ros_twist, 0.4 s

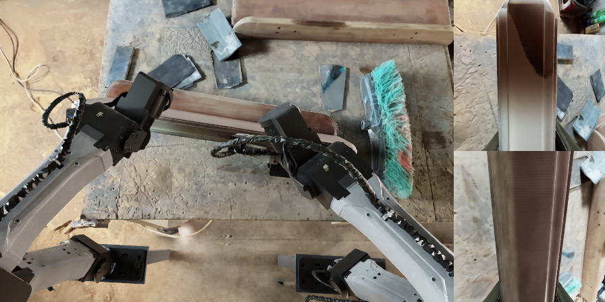R 268 -112 151, 49 11 -87, 87 -10 48, 37. L 312 214 147, 49 33 -81, 87 -11 48, 42. Camera 52 -12 808, 28 1 -96, 5 -100 0

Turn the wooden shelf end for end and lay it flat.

right_twist: {linear: {x: 0.001, y: 0.001, z: 0.003}, angular: {x: -0.01, y: -0.01, z: 0.00}}
right_gripper: {position: 0.000}
left_twist: {linear: {x: -0.036, y: -0.017, z: 0.045}, angular: {x: 0.10, y: -0.16, z: -0.05}}
left_gripper: {position: 0.089}
